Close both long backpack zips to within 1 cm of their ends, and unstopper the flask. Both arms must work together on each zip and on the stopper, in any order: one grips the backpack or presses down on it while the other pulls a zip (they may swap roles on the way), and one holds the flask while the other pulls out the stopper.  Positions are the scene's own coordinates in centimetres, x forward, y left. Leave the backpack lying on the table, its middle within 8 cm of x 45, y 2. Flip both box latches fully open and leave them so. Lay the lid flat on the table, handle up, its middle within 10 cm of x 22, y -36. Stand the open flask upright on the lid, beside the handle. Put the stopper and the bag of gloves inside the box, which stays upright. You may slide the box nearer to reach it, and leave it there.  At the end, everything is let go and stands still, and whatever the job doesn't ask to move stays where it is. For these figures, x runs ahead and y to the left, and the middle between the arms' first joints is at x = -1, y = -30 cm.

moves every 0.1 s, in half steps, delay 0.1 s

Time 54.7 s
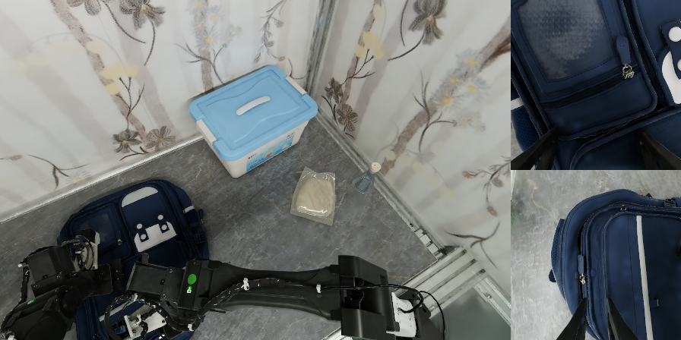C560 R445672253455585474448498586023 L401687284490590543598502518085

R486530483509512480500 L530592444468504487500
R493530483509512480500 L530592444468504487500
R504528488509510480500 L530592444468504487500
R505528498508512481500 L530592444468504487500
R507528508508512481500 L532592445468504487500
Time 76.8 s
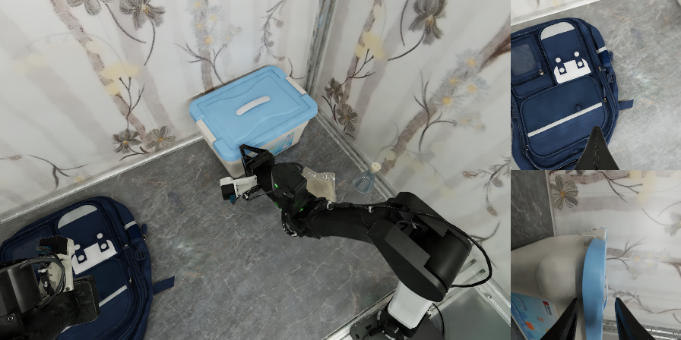C560 R489652353443513581493401511039 L415646269488586549597500524000

R501514519499504497482 L504504497
R501514519499504497482
R502512517498504499485
R503506511500502500487
R504506509498502499492
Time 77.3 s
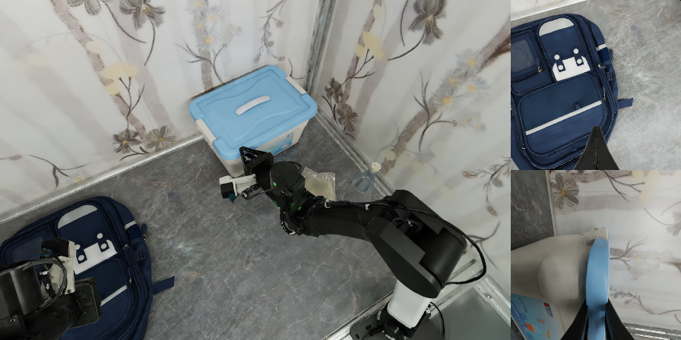C560 R489653354444513582492401511018 L416646268488587548597499525000

R503506506498502499492
R504506505498502499492
R505506503
R504506502
R504506502
R504506502
R504506502
R504506502
R504506502
R504506502
R504506502
R504506502
R504506502
R504506502
R504506502
R499506481
R493506462498504499490
R487506436
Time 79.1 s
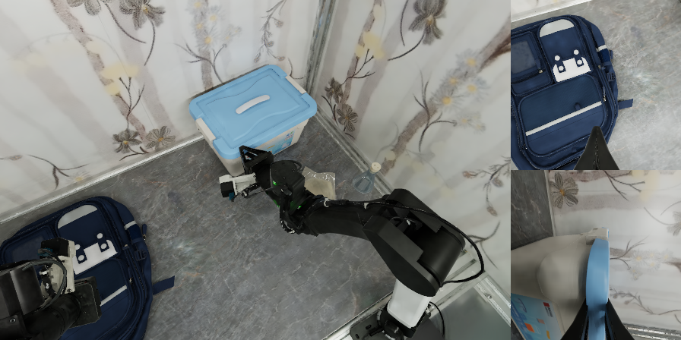C560 R489653355444513582492401511018 L416646269488586549597499525000

R485506415498506499490
R479506396
R472506383496500498490
R465506379
R463506378496494498490
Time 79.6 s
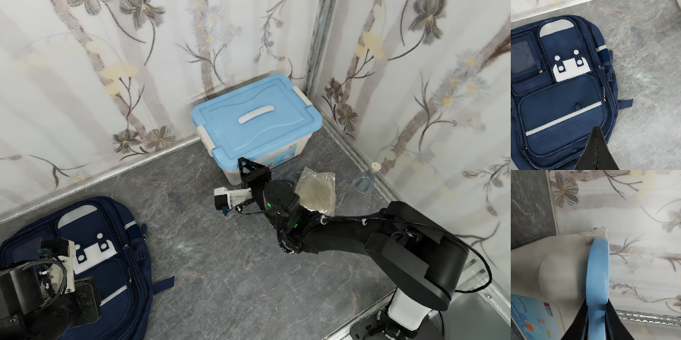C560 R488653344451512587494401510017 L416646269488586549597499525000

R462504377497492496490
R463504375497490496490
R464504376497490496490
R464504376497490496490
R468504378497490496490
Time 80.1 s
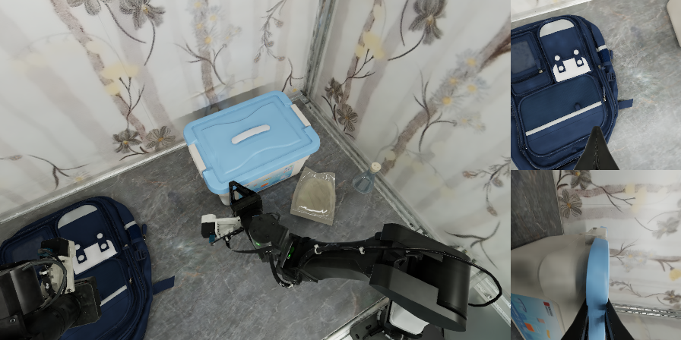C560 R483653327454511588494401510017 L416646269488586549597499525000

R468504378497490496490
R471502377497488496490
R471502380497488496490
R478502406497488496490
R479502416497488496490
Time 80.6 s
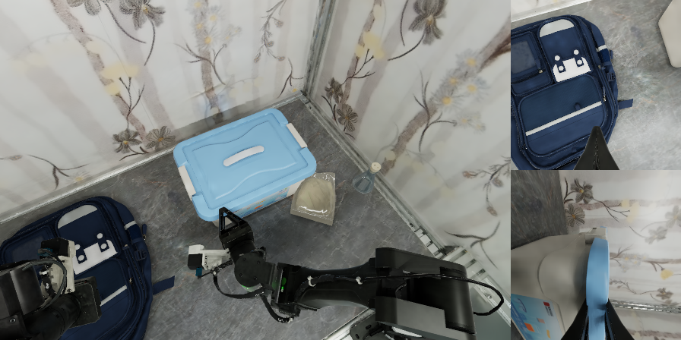C560 R478653310455511589495401510017 L416646269488586549597499525000

R478502422497488496490
R477502420497488496490
R475502423497486496490
R476500430497486496490
R475500437497486496490
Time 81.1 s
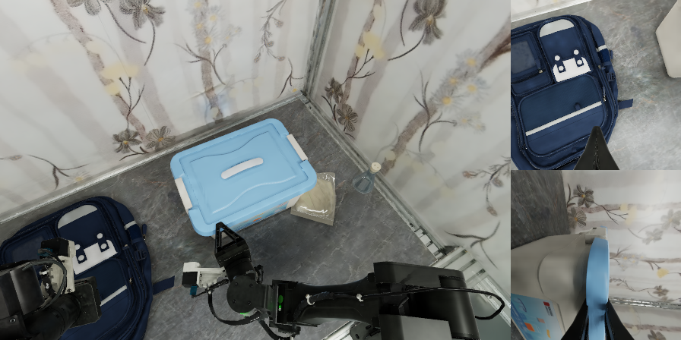C560 R477653302457511590495401510017 L416646269488586549597499525000

R476500439497484496490
R475500441497484496490
R475500441499484497490
R475500441499484497490
R476500444499482497490
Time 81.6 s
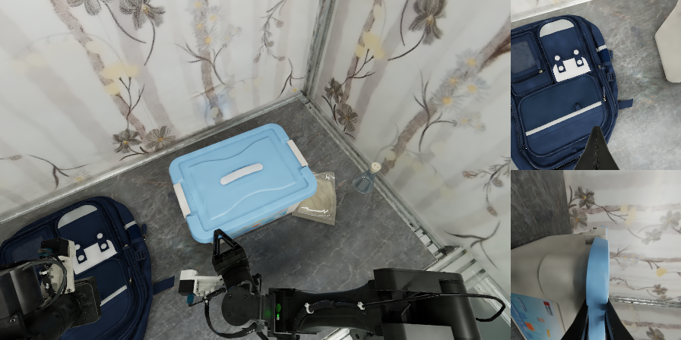C560 R477653298458512590495401510017 L416646269488586549597499525000

R476500451499482497490
R476500455499482497490
R476500455499482497490
R476500455499482497490
R476500455499482497490
R478500461499482497490
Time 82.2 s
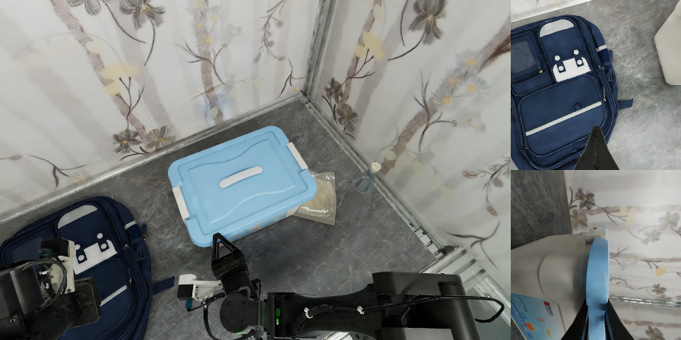C560 R476653295458511590495401510017 L416646269488586549597499525000

R479500468499484497490
R482500474499486497490
R484500480499486497490
R487500486499490497490
R490500493499490497490
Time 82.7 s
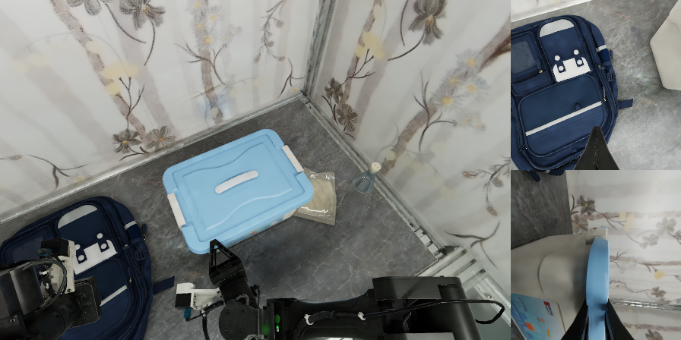C560 R475653292455512589494401510017 L416646269488586549597499525000

R490500493499492497490
R490500493499492497490
R492500494499492497490
R492500494499492497490
R495500497499494497490
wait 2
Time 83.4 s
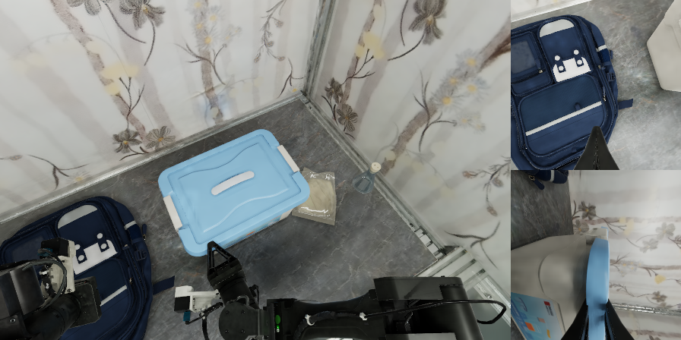C560 R473653291452513587493401511017 L416646269488586549597499525000

R504500502
R504500505
R504500505
R504500505501504498528
R504500505501504498528
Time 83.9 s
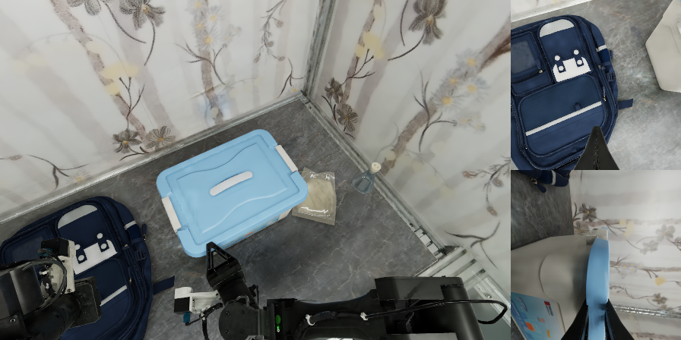C560 R473653290450513586492401511021 L416646269488586549597499525000

R508496506501506503521
R516482520502516513500
R532476499501518514500 L520496522
R545474474501518514500 L540494544498502499500
R544478474500516513500 L535494544
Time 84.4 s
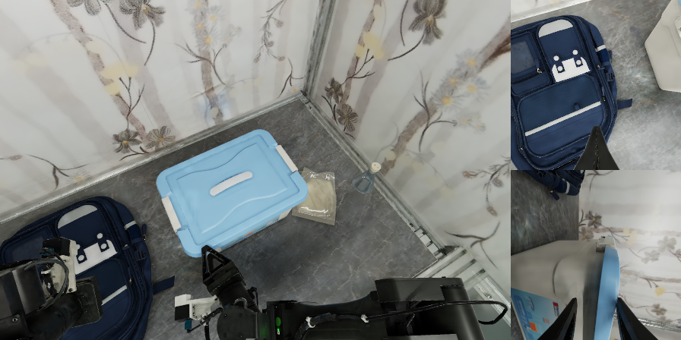C560 R472655287447516583486401510044 L418646270489587549597499523000

R548478487491518516500 L535492553
R550480509485522519500 L535492553498492499500
R553484515480524521500 L545490565498492499500
R558486522475524521500 L553492570498494499500
R560488528473524520500 L551496566498492499500
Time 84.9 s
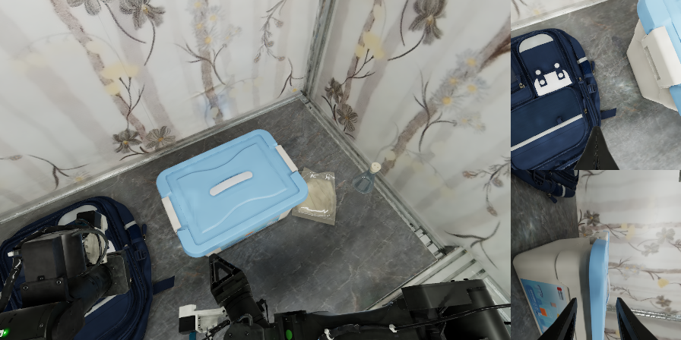C560 R477652283448518583494402517044 L428645282491587549598499520000

R562486533472524519500 L547496564498490499500
R562484538472524519500 L550496563497490501500
R560484544471524521500 L550498563497490501500
R555480545471522521500 L551500561497490501500
R556474548467522523460 L552504560497490501500
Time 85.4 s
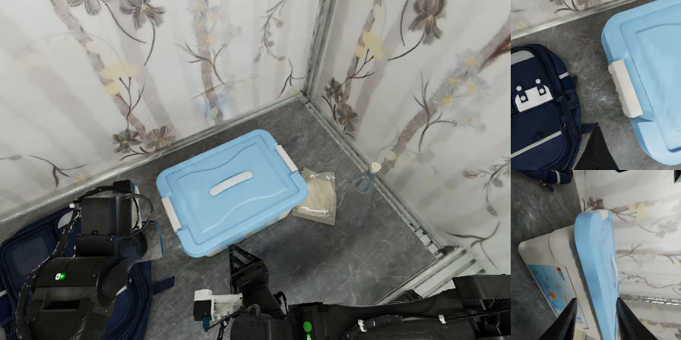C560 R486650287453528584504406534044 L441643296491586550598499520000

R557472551465524522460 L552504560497490501500
R547474543471522521475 L539506546497490501500
R548476546469522520500 L516508525495492502500
R552480551465524520500 L497510505495492502500
R555476562459528521500 L489508499496492503500
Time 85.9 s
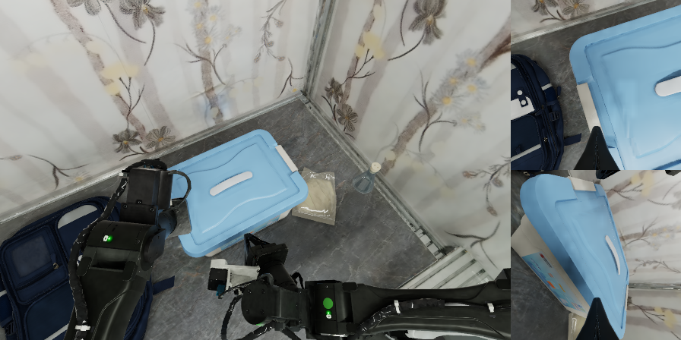C560 R495646296459541581517415551000 L451643305491586550598498521000

R553470562457528525500 L488508501496494503500
R547476560457528525500 L490508501496494503500
R544486558456528522500 L492506502497494501500
R538492561456528522500 L492506502
R532494563456526522500 L494506503
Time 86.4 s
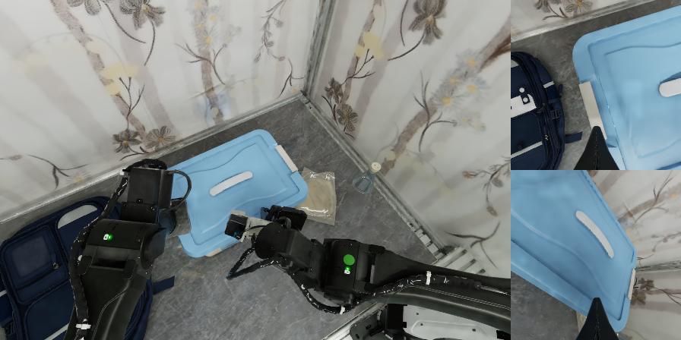C560 R504642309466557575536434566000 L451643305490586549597499523000

R526502566456526519500 L495504502
R523512567455526517500 L496502503
R520514568454526518500
R520516568454526518500
R519514567456526519500
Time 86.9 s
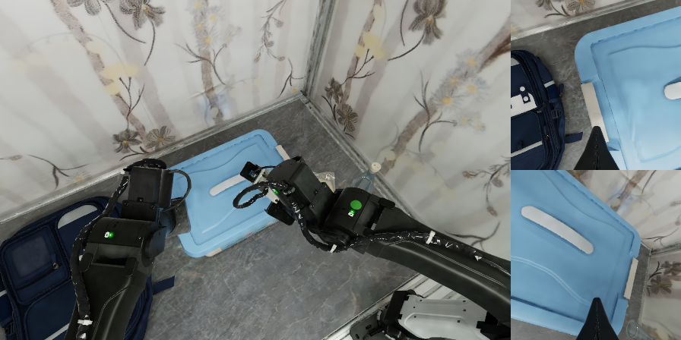C560 R510641324469572563554459573000 L450644305489587548597499524000

R517514566457524520500
R513514543467518514500
R511512538471516512500
R512510533474516511500
R510508540476518510500
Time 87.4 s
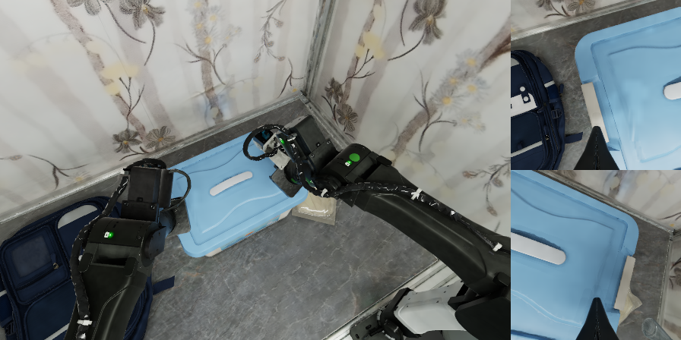C560 R512643334468581549566482573000 L450644305489587548597499524000

R516510538480518507500
R513510530483516507500
R511508526484514505500
R513506527486512504500
R513506527488512505500
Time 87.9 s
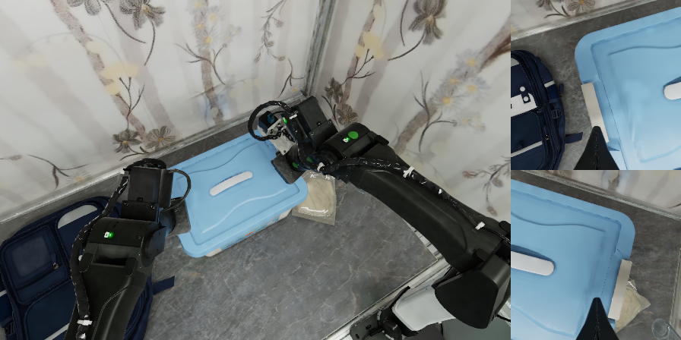C560 R513644339467585541571494570000 L450644305489587548597499524000

R514508525489512503500
R514508525489514503500
R510506524492512502500
R510506519493510501500
R510506515496510500500
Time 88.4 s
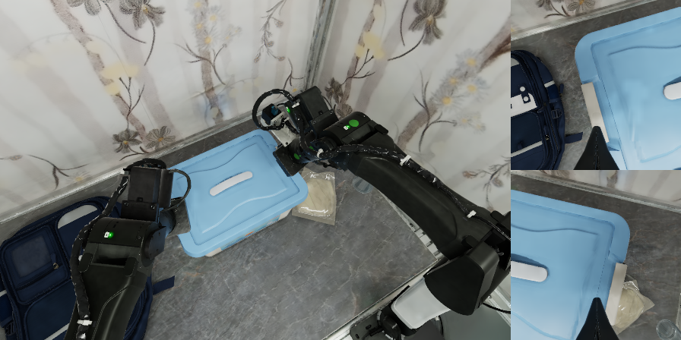C560 R514645342465586537573500568000 L450644305489587548597499524000

R509506514498508499500
R510506515499508497500
R510506515499508497500
R509504514499508497500
R508502511501506498500
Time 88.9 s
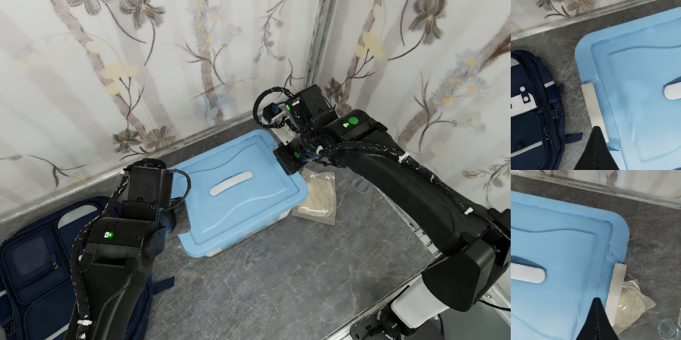C560 R514645343465587536574502567000 L450644305489587548597499524000

R506500506
R504500505
hold
hold
hold
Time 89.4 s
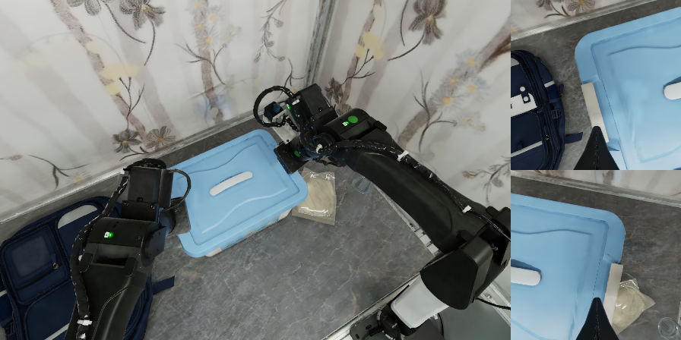C560 R515646344466587536575502566000 L450644305489587548597499524000

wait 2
R505508498500504500500 L506506506
R512518499500508500500 L513514514500502500500
R514530499500508500500 L517528516
R514532496502508501500 L518538517
R506524497505506503500 L515542510
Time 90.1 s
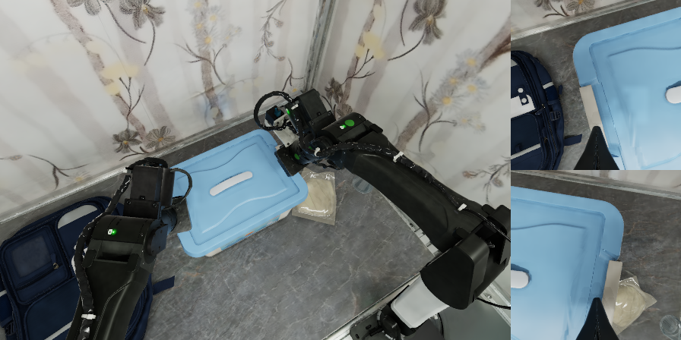C560 R517651344469588535577501563000 L450645307489587549597499524000

R501516498507504504500 L513546505
R506514501 L505538498
R512514504 L496522495
R521514502 L489514487
R529514504 L484514475
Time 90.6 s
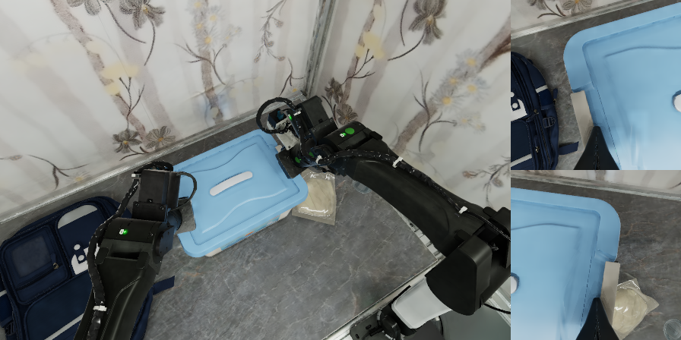C560 R517652345468586540579501562000 L451650309489586550597498524000

R532512504 L477512472495502502500
R533510502497496496500 L470510468492502502500
R532510499496496495500 L469512465492502502500
R530510498496494495500 L470512463492500502500
R523512494497494496500 L476514464492500502500
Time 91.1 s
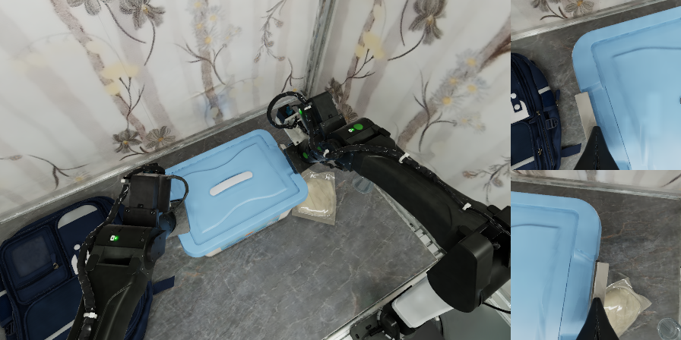C560 R522652348469586541580501560000 L448650308490585552597497523000

R516514491496494498500 L480516469489500503500
R508524486496494498500 L490520476492502502500
R498530483496494498500 L497524480
R492538482497492501500 L501534482
R489540478497492501500 L501532485
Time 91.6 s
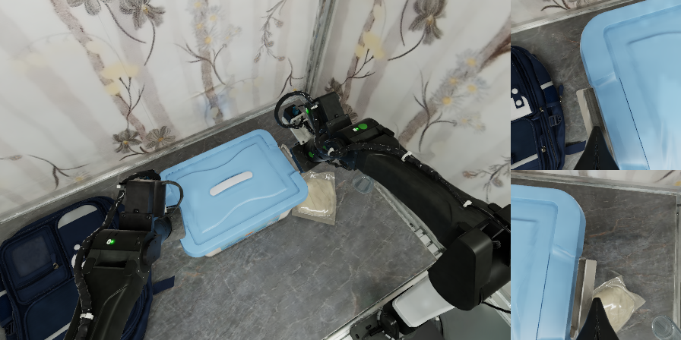C560 R526655350471586541581500558000 L446655305490587549597498524000

R485532476495490502500 L501518489
R481526476496490503500 L502514492
R478520477495490504500 L502514492
R478524477495490504500 L503516490
R477520476495490504500 L502516488
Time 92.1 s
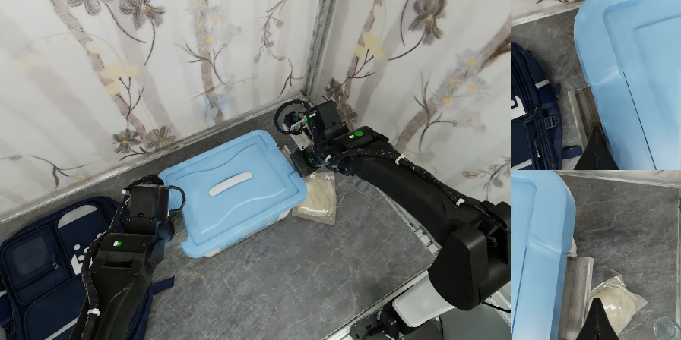C560 R527660350473587542582498557000 L446659306490587549597498524000

R477522476495488504500 L503520486
R477524476495488504500 L504526484
R477526476494488506500 L504532484
R477520476494488506500 L503532481493502501500
R477516476494488506500 L504532480493502501500
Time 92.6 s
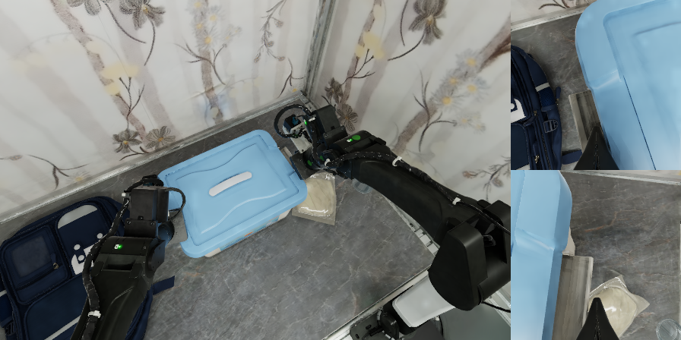C560 R528663350473587542582498557000 L446659307489585552597498524000

R475512475494488506500 L505532478490502501500
R476512473493488505500 L505532478488502501500
R476512473493488505500 L505532478488502501500
R476512473493488505500 L505532478488502501500
R476512473493488505500 L505532478488502501500
